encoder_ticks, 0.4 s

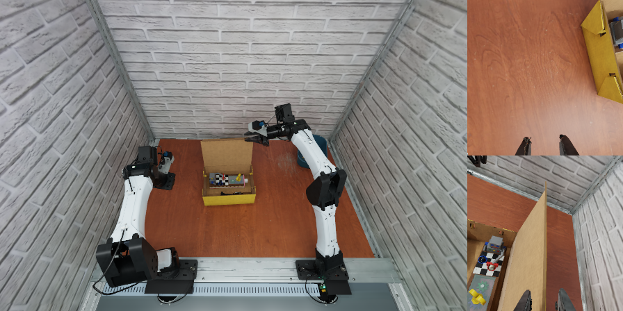R joints 18 129 137 -53 -56 -66, 474 -4 298, 11 91 -40, 92 6 39, 24. L joints 11 74 70 -62 8 18, 294 330 204, 41 -6 -91, -17 -99 -1, 22. Camera -124 64 901, 63 -1 -78, 0 -100 1
2254,3517,3603,1444,1415,1292,24,2170,2890,2846,1343,2138,2258,22

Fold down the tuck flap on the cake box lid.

2251,3534,3602,1447,1409,1295,24,2170,2890,2846,1343,2138,2258,22
